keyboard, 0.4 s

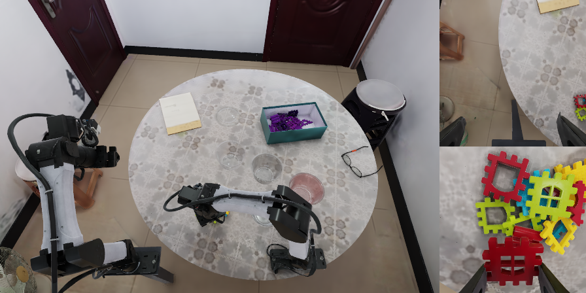R -49 905 284, -1 99 12, 89 -5 46, 50. L -397 661 401, 1 88 47, 100 -3 4, 92. Camera 980, -1 83 56, 100 2 0

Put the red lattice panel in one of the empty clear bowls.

R> d44 r11 k1 q5 l2 x12
